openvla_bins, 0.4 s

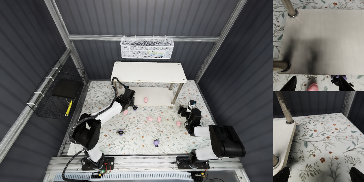R 396 124 926, 14 -52 84, 99 13 -9, 94. L -71 72 918, 1 -5 100, 100 3 -1, 65. Camera 885, 1 -64 -77

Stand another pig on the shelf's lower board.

128 128 128 128 128 128 255 127 131 100 120 128 129 176
